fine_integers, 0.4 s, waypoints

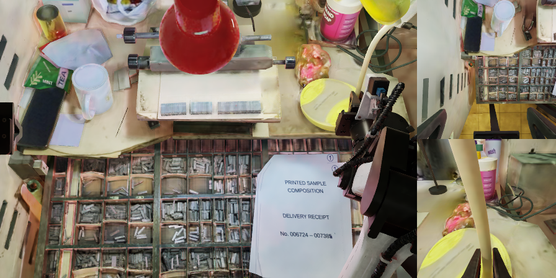R 484 -377 86, 98 -8 -19, -8 -100 0, 14. L 273 271 310, 45 0 -89, 0 -100 0, 94. Camera -36 -48 824, 49 -1 -87, -1 -100 0
48432,-37717,8585,23798,-942,19662,1356,27281,27123,30978,-30523,53,-7338,9400

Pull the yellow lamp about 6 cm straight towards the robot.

48135,-37724,7643,24262,-1011,19161,0,27280,27121,30982,-30523,53,-7339,9400
